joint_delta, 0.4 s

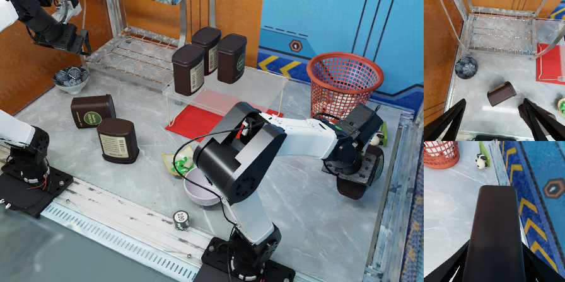R joints -28 71 41 -22 0 -20, 287 -457 109, 54 -29 -79, -21 -95 21, 69. L joints 7 60 70 -65 1 1, 259 334 252, 58 5 -81, 8 -100 0, 94. Camera -437 -434 807, 66 32 -68, 44 -90 0

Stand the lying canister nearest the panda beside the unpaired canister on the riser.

R562486572396582352459 L500500500500500500501
